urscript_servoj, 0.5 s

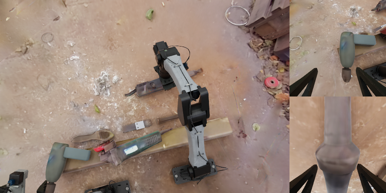R joints 4 136 117 -73 4 85, 451 -180 51, -3 -7 -100, -99 -15 4, 92. L joints 88 84 78 -91 40 111, 115 415 224, 63 -11 -76, -31 -94 -12, 91. Camera 99 10 949, 31 -7 -95, -23 -97 0
servoj([0.0689, 2.3664, 2.0400, -1.2793, 0.0704, 1.4906]) # right
rq_move(0) # right
servoj([1.5389, 1.4614, 1.3545, -1.5799, 0.6928, 1.9378]) # left
rq_move(2) # left

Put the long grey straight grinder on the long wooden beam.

servoj([0.0628, 2.3366, 1.8950, -1.1386, 0.0627, 1.4750]) # right
rq_move(1) # right
rq_move(0) # left
